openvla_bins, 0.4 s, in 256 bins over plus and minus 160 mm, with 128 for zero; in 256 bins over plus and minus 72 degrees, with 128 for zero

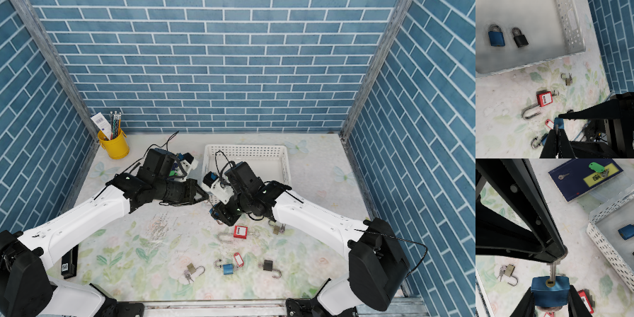R -60 159 784, -61 31 73, 53 -53 67, 35. L -100 114 775, 70 23 68, 71 -21 -67, 4. Camera 868, 1 -64 -77

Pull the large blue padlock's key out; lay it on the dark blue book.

128 128 127 128 127 128 0 128 127 129 128 127 128 0
